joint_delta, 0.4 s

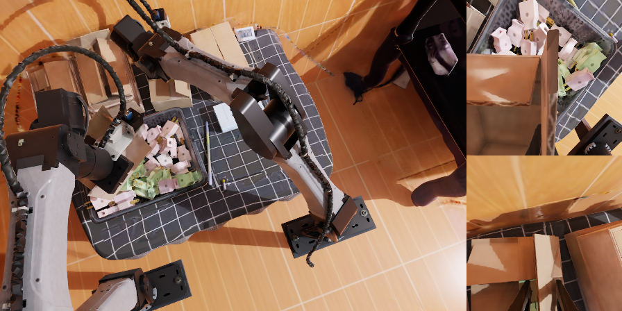R joints 32 134 117 -49 28 38, 501 -4 87, 55 -21 -81, -23 -97 10, 27. L joints -7 76 68 -73 11 45, 240 166 163, 13 -20 -97, -80 -60 2, 3. Camera -9 12 808, 30 -10 -95, -33 -95 0

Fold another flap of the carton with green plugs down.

R505496444601468486499 L500500500500500500499
